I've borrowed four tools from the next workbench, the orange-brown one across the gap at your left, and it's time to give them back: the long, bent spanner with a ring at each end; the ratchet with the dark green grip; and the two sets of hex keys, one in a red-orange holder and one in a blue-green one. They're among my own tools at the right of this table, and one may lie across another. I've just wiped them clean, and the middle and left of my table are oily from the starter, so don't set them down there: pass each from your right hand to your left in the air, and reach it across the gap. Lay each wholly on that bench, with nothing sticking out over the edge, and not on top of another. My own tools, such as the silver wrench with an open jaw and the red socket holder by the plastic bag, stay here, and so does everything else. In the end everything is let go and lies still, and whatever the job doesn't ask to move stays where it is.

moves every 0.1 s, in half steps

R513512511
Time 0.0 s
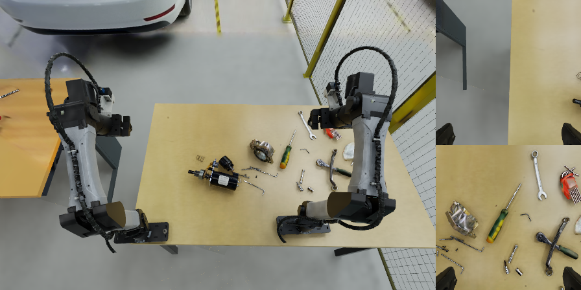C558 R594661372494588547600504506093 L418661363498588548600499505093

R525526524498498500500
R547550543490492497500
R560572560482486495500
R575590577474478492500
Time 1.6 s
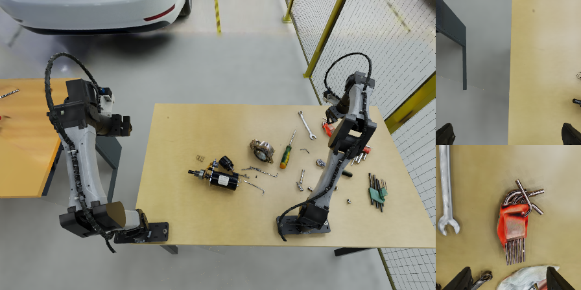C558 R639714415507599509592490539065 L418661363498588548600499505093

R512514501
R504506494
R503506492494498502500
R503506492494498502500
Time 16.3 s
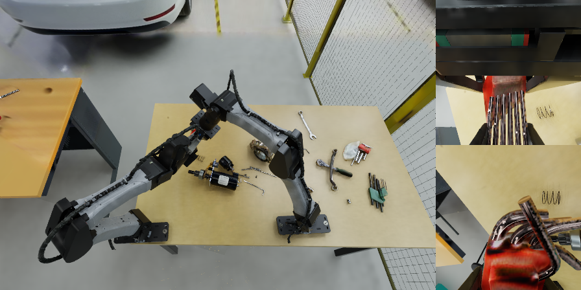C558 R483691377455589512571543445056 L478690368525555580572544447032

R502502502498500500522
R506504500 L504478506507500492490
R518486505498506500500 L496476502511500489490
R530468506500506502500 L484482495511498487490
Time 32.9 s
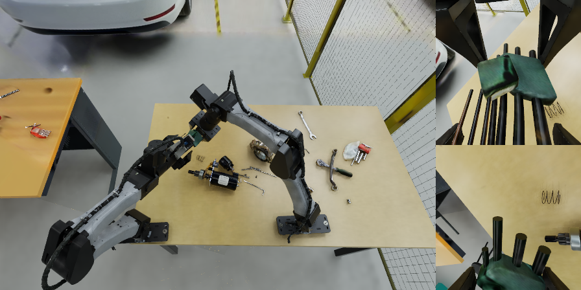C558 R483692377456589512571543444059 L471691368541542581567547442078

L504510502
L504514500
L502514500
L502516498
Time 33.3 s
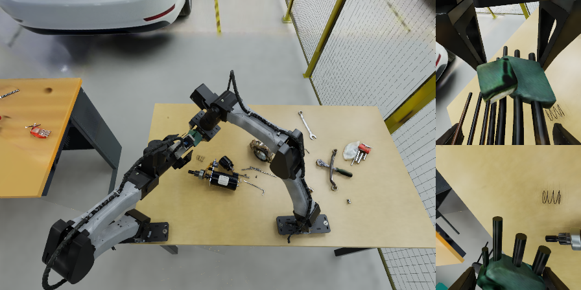C558 R483691377455589512571543444059 L472692369542541581566547442078

L500512498
L500506500
hold
hold
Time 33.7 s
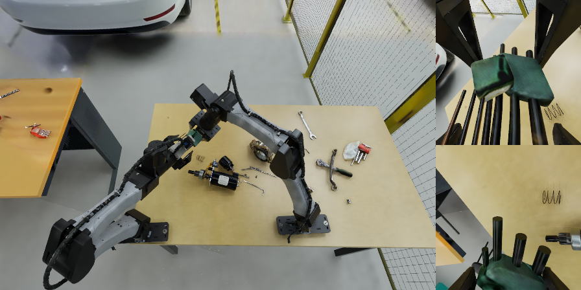C558 R483691377455589513571543444059 L472692369543541581566547441078

hold
hold
hold
L500502498500498500460
L502500498500498500460
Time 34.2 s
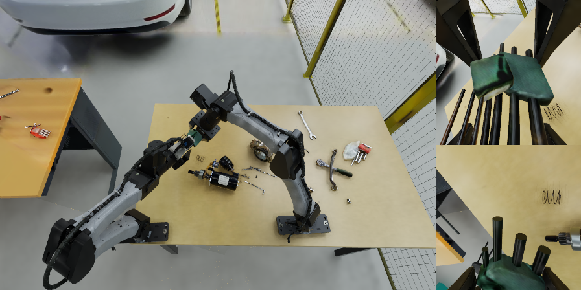C558 R483691378455589513570544443056 L471693369542541581566547441051

L502500500500498502460
R500506496498496498460 L502494502502498500460
R500506496498496498460 L502494502502500500460
R500506496498496498460 L502494502502500500460
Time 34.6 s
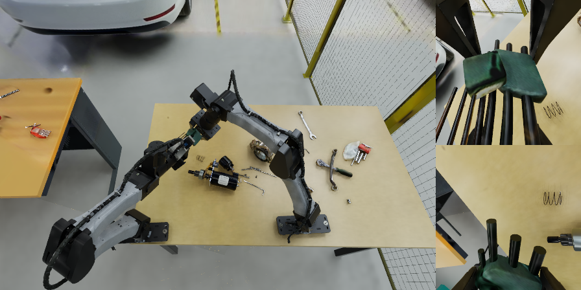C558 R483691378456589514569544443054 L471693369542541581566547441042

R500506494 L502494502
R500506494 L500494502
R500506494 L502494502
R500506494 L502494500
R500506496 L502494500
R502506496 L502494502
R500504496 L502494500
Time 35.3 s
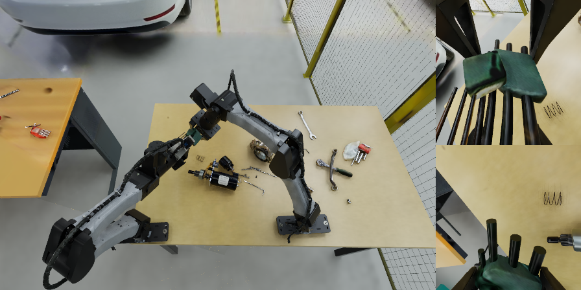C558 R483691378456589514570544443054 L471693369542542581566547442042

R502504494 L502494502
R502504494 L502494500
R502504494 L502492502
R502504494 L502494502
R502504494 L502494502
R502504494 L502494500
R502504496 L502492500502500500540
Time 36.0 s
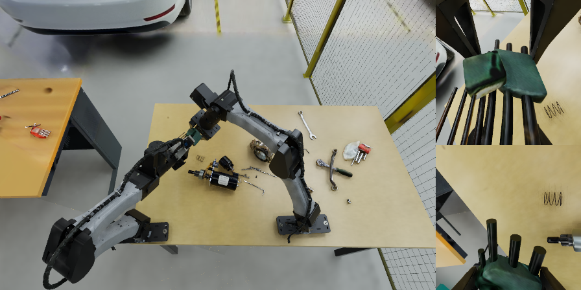C558 R483691378455589513570544444054 L471693369541542581566547442044

R502504494 L502492502502500500540
R502504496 L502492502500500500538
R497498508502506502490 L500496500498498498506
R497494512502508504490
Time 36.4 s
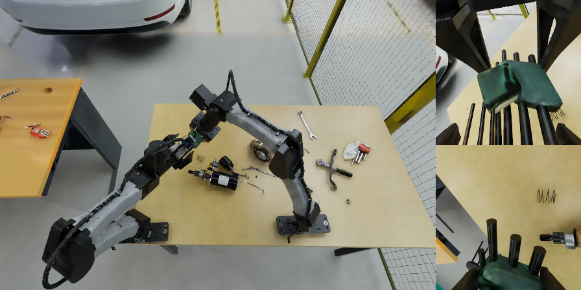C558 R484692376457590510573541446054 L472692369543540581565549442084

R497494512502508504490 L496506500
R495494512502508504490 L496502500492494501500
R495492512502506504490 L496498500486492503500
R495492512504506504490 L498496498480488507500
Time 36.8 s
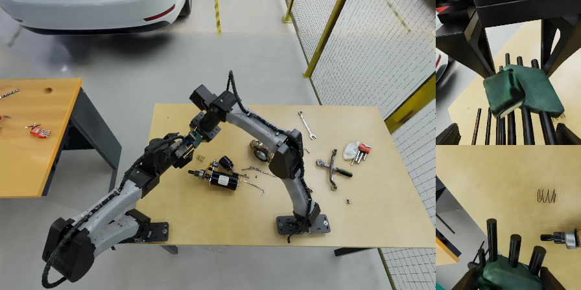C558 R483693376457590510572541445054 L473689369541541581566548442084

R497492510 L496502496473486510500
R497494510 L493514491471486512500
R500494506 L489522491473486512500
R502496506 L487528487475488510500
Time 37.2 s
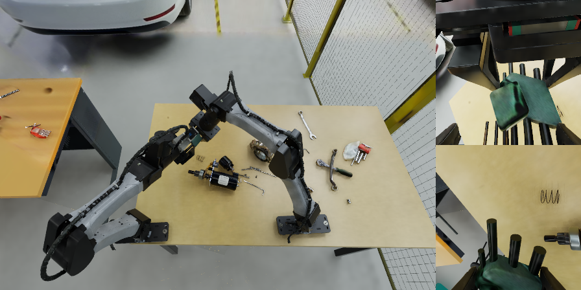C558 R483692377456589512571542444054 L473686370536549580568545442084

R502496504 L487528487479490511500
R504496502 L489524487483492509495
R504496502 L491520489486494507495
R504496502 L493518491488496505500
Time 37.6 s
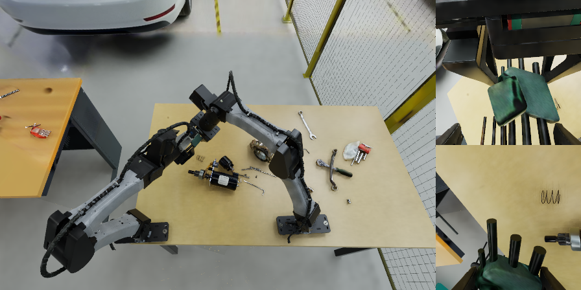C558 R483693377456589512571542444054 L473687370532554578568544442079

R502494502 L494518494490496505500
R502494502 L495518492492498503500
R502494500 L495518492494498504500
R502494500 L495516492494498504500
